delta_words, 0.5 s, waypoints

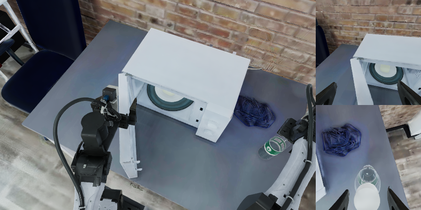R 474 736 295, 32 88 36, 76 0 -65, 55. L -121 620 373, 23 21 95, 97 0 -23, 92. Camera 971, 0 87 49, 100 0 0

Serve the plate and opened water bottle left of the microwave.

R right 0 tipaway 0 close 55 L right 0
